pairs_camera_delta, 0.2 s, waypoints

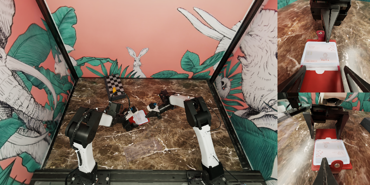R 57 165 973, -86 50 13, -34 -74 58, 0. L -30 185 958, 74 18 65, 37 69 -62, 92. Camera 878, 2 -63 -77

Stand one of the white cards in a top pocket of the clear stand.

R: position x=+0 y=+5 z=+2 rotation rx=-0.3 ry=+0.7 rz=-1.0 | L: position x=+2 y=-15 z=-8 rotation rx=+2.8 ry=+1.9 rz=-0.7 grip=+1
